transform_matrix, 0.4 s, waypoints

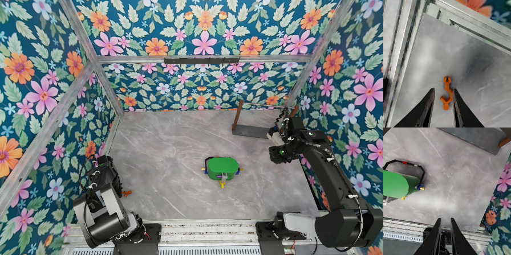R 254 -295 205, 25 5 -97, 19 -98 0, 18. L 153 444 44, -10 24 -97, 93 36 -1, 32. Camera -114 71 888, 63 0 -78, -2 -100 -1
right matrix: 0.949 0.186 0.253 0.254 0.180 -0.982 0.049 -0.295 0.257 -0.002 -0.966 0.205; gripper: 0.018
left matrix: -0.347 0.932 -0.101 0.153 0.901 0.362 0.239 0.444 0.259 -0.008 -0.966 0.044; gripper: 0.032

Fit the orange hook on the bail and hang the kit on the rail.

right matrix: 0.950 0.188 0.251 0.254 0.181 -0.982 0.050 -0.295 0.256 -0.002 -0.967 0.205
left matrix: -0.339 0.937 -0.088 0.155 0.905 0.350 0.240 0.451 0.255 0.001 -0.967 0.016; gripper: 0.033
